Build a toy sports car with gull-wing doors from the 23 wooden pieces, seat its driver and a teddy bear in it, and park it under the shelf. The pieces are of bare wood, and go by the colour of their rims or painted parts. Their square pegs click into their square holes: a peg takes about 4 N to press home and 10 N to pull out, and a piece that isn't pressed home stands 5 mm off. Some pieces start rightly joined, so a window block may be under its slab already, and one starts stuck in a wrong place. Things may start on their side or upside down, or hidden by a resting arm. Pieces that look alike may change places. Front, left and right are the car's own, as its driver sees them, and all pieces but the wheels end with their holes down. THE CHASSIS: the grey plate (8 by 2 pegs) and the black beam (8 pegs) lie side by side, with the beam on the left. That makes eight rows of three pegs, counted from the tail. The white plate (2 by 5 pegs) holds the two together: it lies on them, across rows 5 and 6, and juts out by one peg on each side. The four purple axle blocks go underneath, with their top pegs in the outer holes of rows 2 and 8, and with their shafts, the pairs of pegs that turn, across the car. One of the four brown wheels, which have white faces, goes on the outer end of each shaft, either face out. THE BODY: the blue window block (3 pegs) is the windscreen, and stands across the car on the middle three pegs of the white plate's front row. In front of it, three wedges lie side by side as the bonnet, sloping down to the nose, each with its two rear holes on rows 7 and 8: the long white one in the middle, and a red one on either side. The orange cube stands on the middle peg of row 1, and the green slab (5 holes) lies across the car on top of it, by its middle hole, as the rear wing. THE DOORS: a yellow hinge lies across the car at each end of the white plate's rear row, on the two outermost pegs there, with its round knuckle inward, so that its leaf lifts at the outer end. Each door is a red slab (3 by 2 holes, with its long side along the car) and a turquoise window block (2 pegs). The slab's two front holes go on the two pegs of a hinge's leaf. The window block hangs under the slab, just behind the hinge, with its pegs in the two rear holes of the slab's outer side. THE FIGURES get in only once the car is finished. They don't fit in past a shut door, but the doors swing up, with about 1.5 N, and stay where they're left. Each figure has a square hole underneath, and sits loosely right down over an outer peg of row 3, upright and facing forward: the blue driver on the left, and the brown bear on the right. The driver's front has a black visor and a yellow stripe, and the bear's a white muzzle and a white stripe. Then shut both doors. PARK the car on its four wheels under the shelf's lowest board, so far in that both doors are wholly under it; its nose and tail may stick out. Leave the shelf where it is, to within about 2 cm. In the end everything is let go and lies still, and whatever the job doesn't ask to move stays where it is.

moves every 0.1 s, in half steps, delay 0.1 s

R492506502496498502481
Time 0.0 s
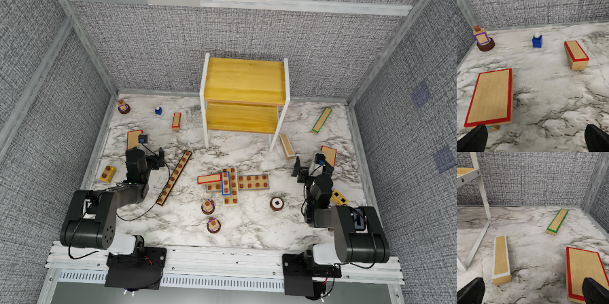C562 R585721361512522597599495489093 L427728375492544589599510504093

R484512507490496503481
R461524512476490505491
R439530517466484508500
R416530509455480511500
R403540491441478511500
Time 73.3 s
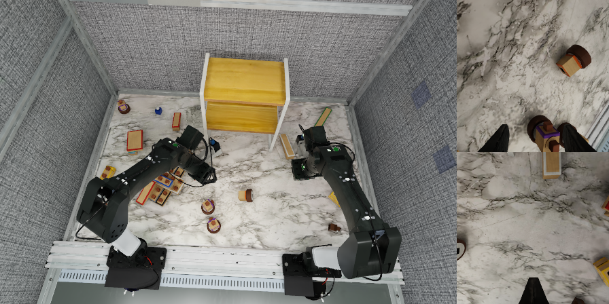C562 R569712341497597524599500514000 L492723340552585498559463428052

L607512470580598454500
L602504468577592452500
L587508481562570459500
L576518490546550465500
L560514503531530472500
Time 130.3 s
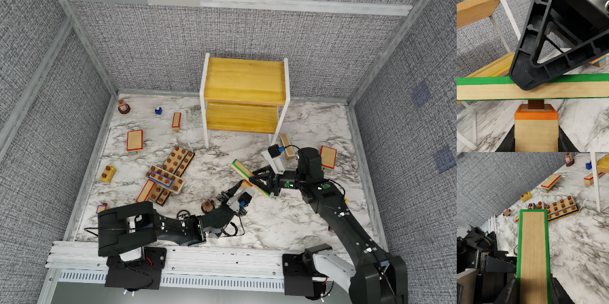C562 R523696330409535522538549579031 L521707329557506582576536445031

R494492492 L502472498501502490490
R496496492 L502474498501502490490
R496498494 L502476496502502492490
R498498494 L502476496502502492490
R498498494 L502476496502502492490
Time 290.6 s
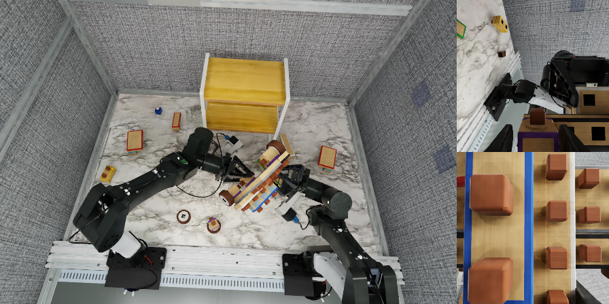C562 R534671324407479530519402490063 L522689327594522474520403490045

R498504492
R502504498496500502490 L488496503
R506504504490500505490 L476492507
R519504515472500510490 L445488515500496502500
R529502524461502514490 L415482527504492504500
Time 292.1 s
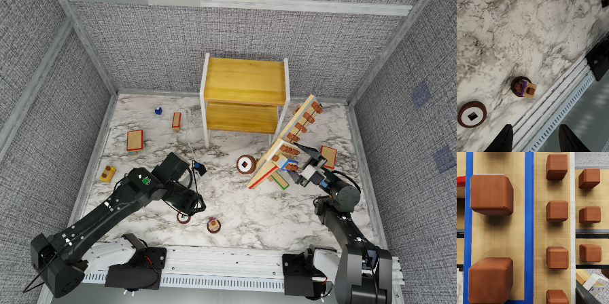C562 R546666338419471551558443559063 L481707306550586495567457439045

R467446476464502574490 L391564372522582579500
R475468477460506572490 L396552388526582571500
R489494487455510565490 L408538423531584560500
R498508492457514556490 L419526448535588552500
R508516496464514544490 L449514485538592542500
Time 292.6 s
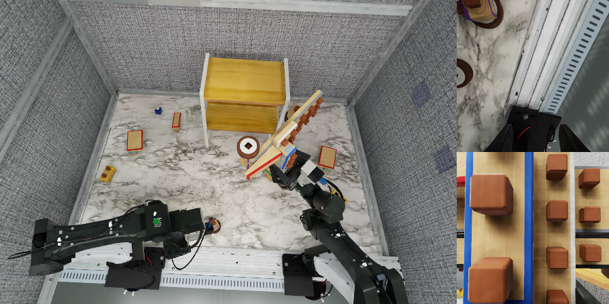C562 R536657333435452559571489570063 L468716278508599490524489404045

R510514491474512533490 L476508507538598538500
R511506487487510521490 L526500535534604530500
R507496480499504514490 L567490554527610523500
R503486474510500507490 L601494583521612519500
R496480468516494503490 L618502606517614517500
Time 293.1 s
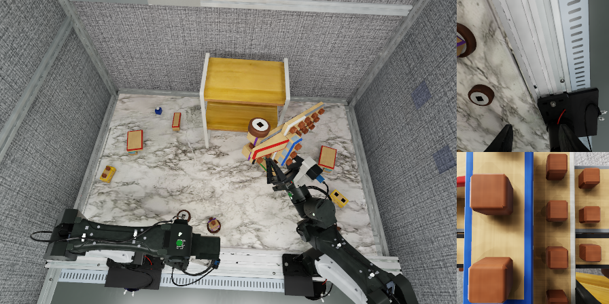C562 R538663336451458576577520561063 L472717277490599508461503408045

R492474462520490499490 L615516618513606519500
R488472461522488497490 L603524617513602519500
R486472459524486497490 L567536590511580517500
R486468457526486497490 L538544566509558514500
R486468457526486497490 L512538541507534510500
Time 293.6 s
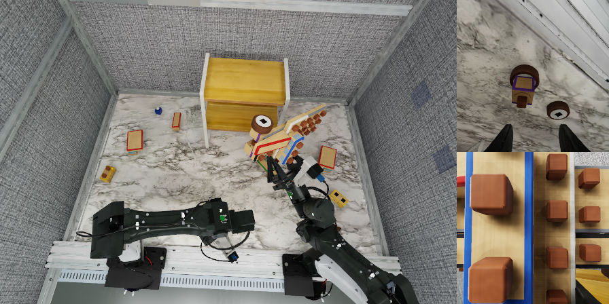C562 R539664337454460579578523558063 L493722296490598518417502444045

R486468457526486497490 L499534526506518508500
R486468457526486497490 L491528517505508510500
R486468457526486497490 L487520513505504510500
R486468457526486497490 L487514511505500510500
R486468457526486497490 L483514511505498512500
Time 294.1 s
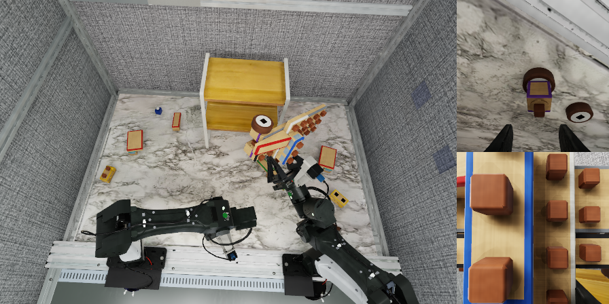C562 R539664337454460579578524558063 L496725299493598520411503455045

R486466459526488497490 L480514509505496512500
R488462463526488499490 L480514509505496512500
R490462468522490499490 L480512509505496512500
R495468474518492501490 L480512509505496512500
R495474478516494501490 L480514509505496512500
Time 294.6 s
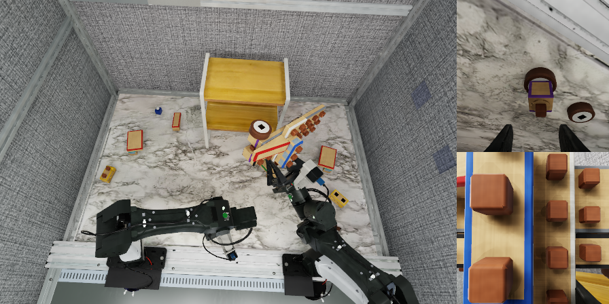C562 R538663334451457576577520561063 L496725299494598521411504455045

R495476480514494501490 L480514509503496512500
R495478482514494499490 L480514509503496512500
R495480482514494499490 L480512509503496512500
R495480482514494499490 L480514509503496512500
R497480484514496501490 L480514509503496512500
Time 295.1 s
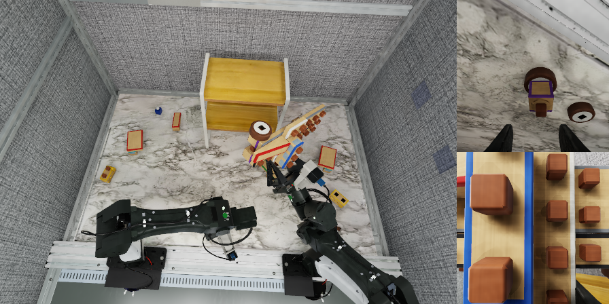C562 R538663334450456575576519562063 L496725299494598521411504455045

R497480484512496501490 L480514509503496512500
R497480484512496501490 L480512509505496512500
R495482486512494499490 L480512509505496512500
R495482486512494499490 L480512507503496512500
R495482486512494499490 L480510505503496510500
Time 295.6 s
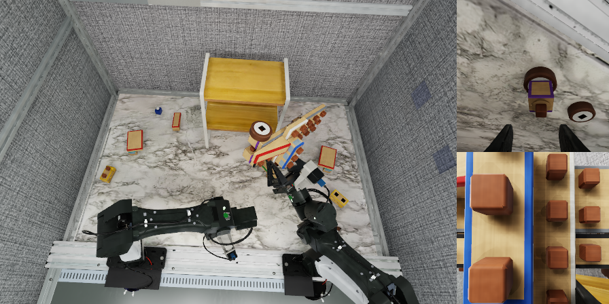C562 R538662334450455575576519562063 L496726300493597521411503455045

R495482486510496499490 L482508505503496510500
R495482486510496501490 L482508505503496510500
R497482486510496501490 L482508505503496510500
R495482486512496499490 L482508505503496510500
R495482486512496499490 L482508505502496508500
R495482486510496499490 L482506505502496508500
R495482486510494501490 L486504503500496506500
R495482486510494501490 L490502503
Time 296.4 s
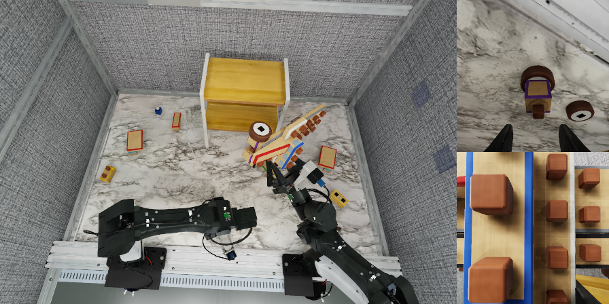C562 R538662334450455574576518562063 L495727300490597522411501455045

R495482486510494501490 L490502501
R497482486510494501490 L492502500
R497482486510496501490 L492500500
R497484488510496501490 L492502500
R497484488508496502490 L492502500
R497486490508496502490 L492502500
R497488490508496500490 L492500500
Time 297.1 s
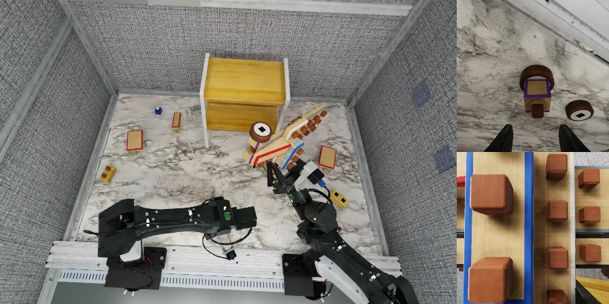C562 R538662333450454574576518562063 L494727300490597522411501455045

R497488490508496500490 L492500500
R497488490508496500490 L492502500
R497488490508496500490 L494502500
R498488492508498502490 L494500500
R498490492506498502490 L494510502502498504508
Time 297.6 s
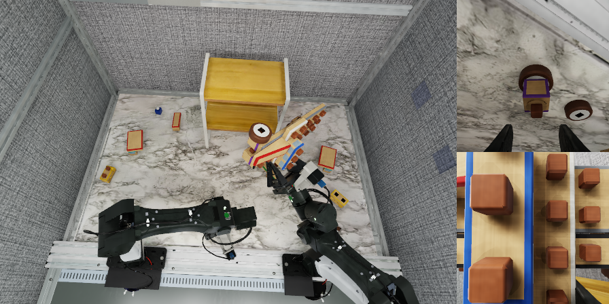C562 R538661333449454573575517563063 L494727300490597522411501454045

R500492494 L492520504502498504508
R500496496 L492534506
R498496496 L497542510504496502500
R498496496 L501546512504496498500
R498496496 L505548512504496496500
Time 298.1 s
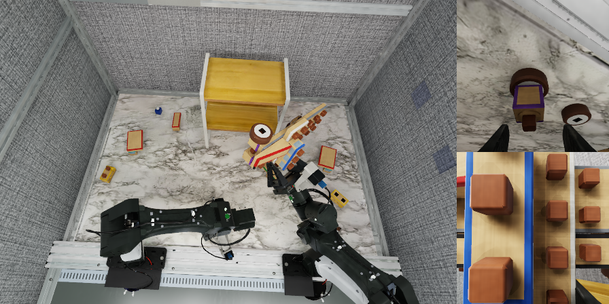C562 R538661332449453572575517564063 L492732300486596522411497454052

R498496496 L507542512504498494500
R498496496 L511538511504498494500
R498496496 L513528509504498494500
R498496496 L512520507504500494500
R498496496 L510512507
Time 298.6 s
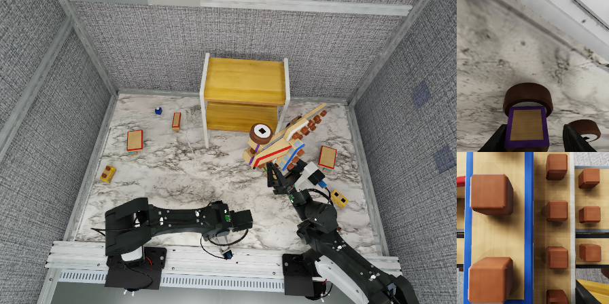C562 R538661332449453572575517564063 L491740302486596523412498453052

R498496496 L506506506
R498496496 L506502504
R498496496 L504502504
R498496496 L502502504
R498496496 L502502504
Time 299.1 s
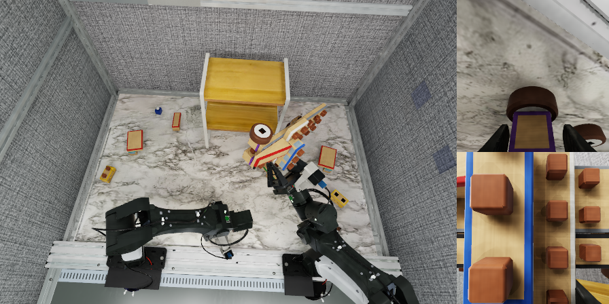C562 R538661332449452572575517564063 L492741302487596523412500452052

R500498498
R500498498
hold
hold
hold
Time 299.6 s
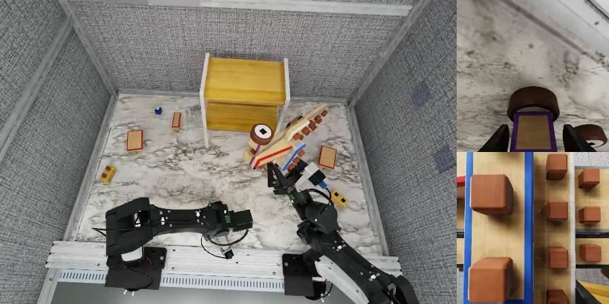C562 R538660332450452571575516564063 L492741302488596524412500452052

L500500500500500500460
L500500500500500500460
L500500500498500500466
L500500500498500502469
L500500498498500500469
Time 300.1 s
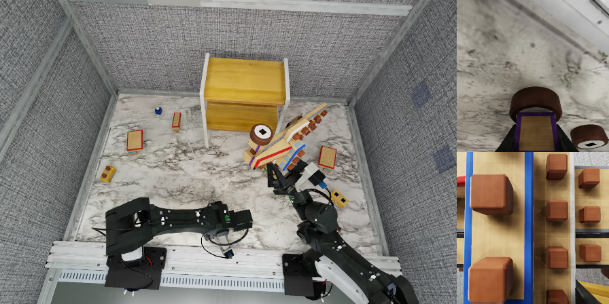C562 R538660332449452571575516564063 L492741303488596524412501452031

L500500498498500500469
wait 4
L500488498
L500476498
L498444504500496498490
L500414508498490494490
L498420536490464472490
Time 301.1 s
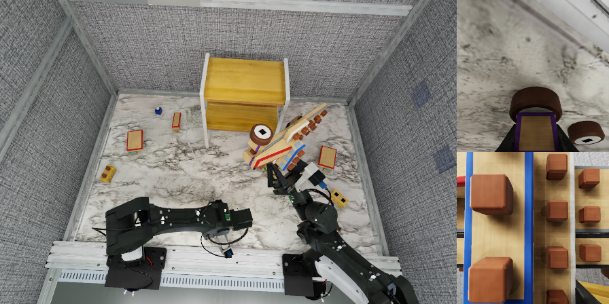C562 R538660332449452571575516564063 L491739303486596523413499451031

L491436561483440455490
L478462579479422443490
L483480583478418437490
L491484583482420429490
L501478590488420423490
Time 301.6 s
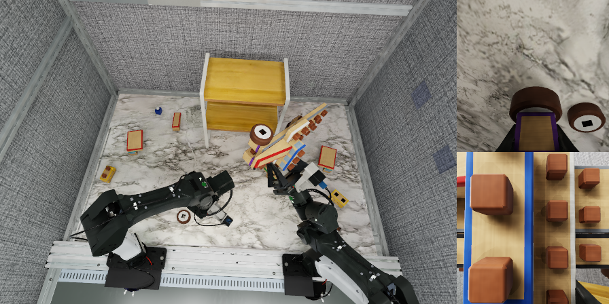C562 R538660332449451571575516564063 L484732319502599512444511418031

L502470604495422416490
L504466616501424412490
L499464630507426409490
L494460641515426407490
L482456649523430405490
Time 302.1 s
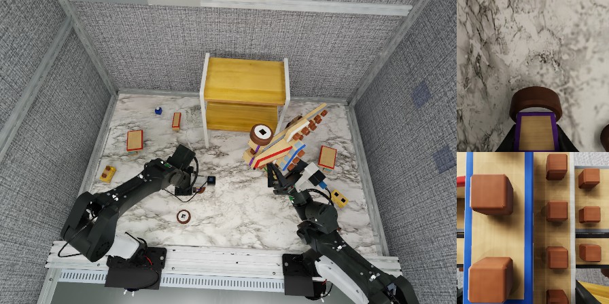C562 R538660332449451571575516564063 L473734339534592518506518402031

L472452654529434404490
L464448646535442408490
L458450639537448412490
L446448611542456418490
L437438596546462423490
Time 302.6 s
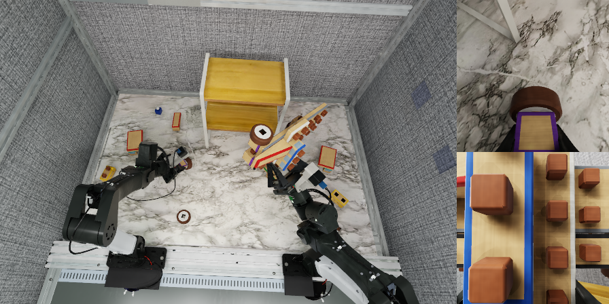C562 R538660332449451571575516564063 L458738362555567549560509421031

L438432570548472433490
L443428553549480443490
L474446537544494462490
L499468526537502478490
L515472521531508488490
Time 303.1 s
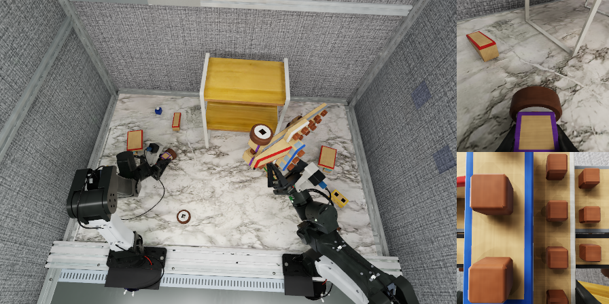C562 R538660332449452571575516564063 L443740371558541571579494439031

L517470515528508492490
L515460513524508497490
L513460511522508497490
L513464509518508497490
L512468507516506497490
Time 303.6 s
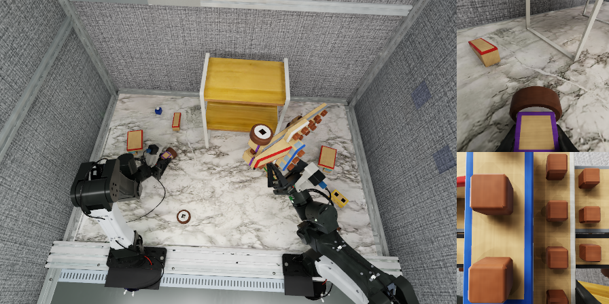C562 R538660332449452571575516564063 L444741372559535573579496438031

L514470507514506497490
L514472505514506499490
L512474505514506499490
L512474505514506499490
L512474505514506499490
L512474505512506499490
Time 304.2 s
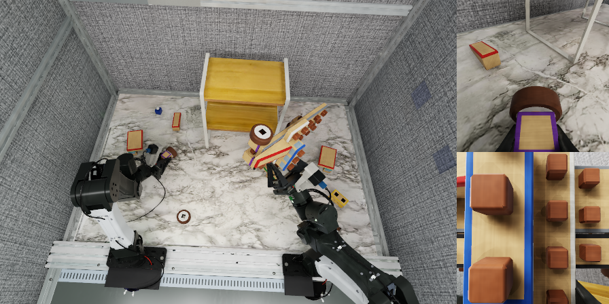C562 R538660332449452571575516564063 L444740372559534573578496438031

L512476505512506497490
L510478505512506497490
L510478505510506499490
L510480503510506499490
L510482503508504500490
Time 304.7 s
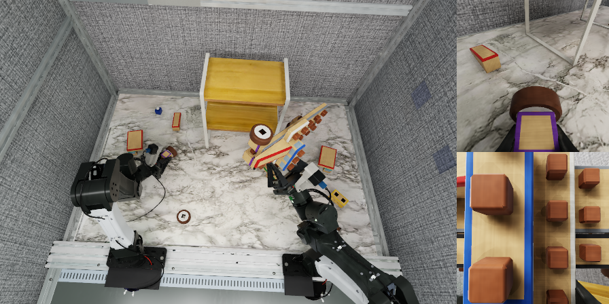C562 R538660332449452571575516564063 L444739373560532573578497438031

L510482503508504500490
L510482503508504500490
L510482503508504500490
L508482504508504500490
L510482503508504500490
L508482504508504500490
L506482504508504500490
L506482504508504500490
L506482504508504500490
L506482504508502500490
L508488506508504500490
L508494506508504500490
L508496506508504500490
L510500505508504500490
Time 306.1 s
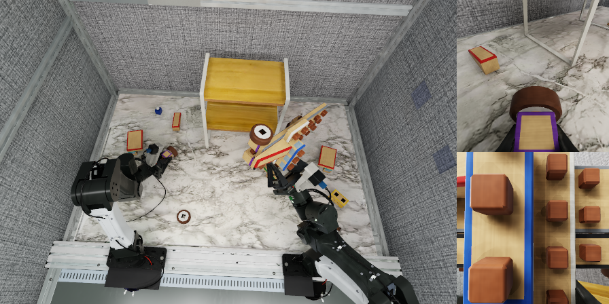C562 R538660332449452571575516564063 L445740373560532573578497437031

L510500505508504500490
L510502507510504499490
L508498508508504500490
L508498508508504500490
L506496508510504499490
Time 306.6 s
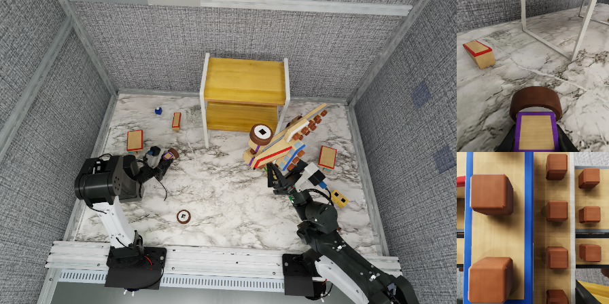C562 R538660332449452571575516564063 L445743372561532572577497436031

L506500508508504500490
L500500500500500500490
L500500500500500500490
hold
hold
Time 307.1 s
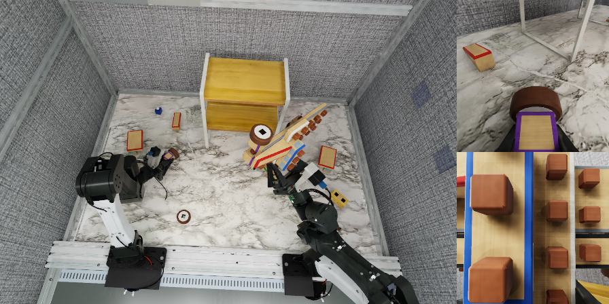C562 R538660332449452571575516564063 L446743373562530573577499436031

L500500500500500500515
L500500500500500500515
L500500500500500500514
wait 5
L494494492
L487486487
L474466467
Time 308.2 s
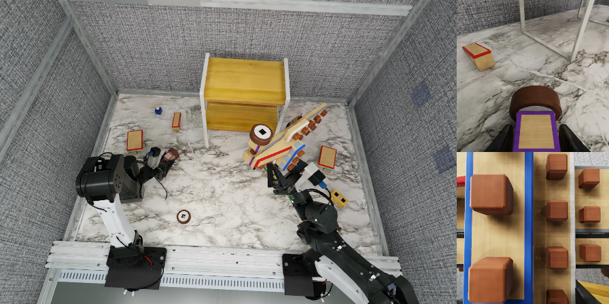C562 R538660332449452571575516564063 L446743372562531572577498436045

L458442456
L456422466500500504500
L467420482492502504500
L488444507476502509500
L500466528463500514500
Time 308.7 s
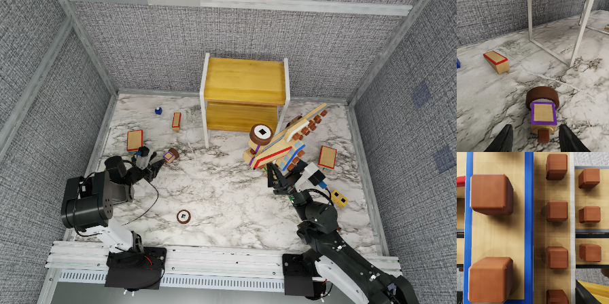C562 R538660332449452571575516564063 L438730368559531575578500438045

L506494530447496523500
L511512519438494531500
L512516495432494542500
L507512478433496550500
L501506454435500556500
